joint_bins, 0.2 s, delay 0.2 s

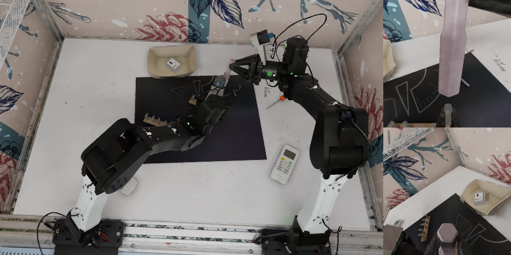R joints 5 123 87 10 -70 3, 500 -103 189, 22 96 -15, 84 -26 -47, 19. L joints -47 122 74 21 -24 -12, 441 -65 98, 85 -31 -42, -34 -94 0, 5. Camera -41 17 891, 42 0 -91, 5 -100 2

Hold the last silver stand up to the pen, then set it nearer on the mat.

128 128 128 128 128 128 18 128 130 130 132 129 128 5
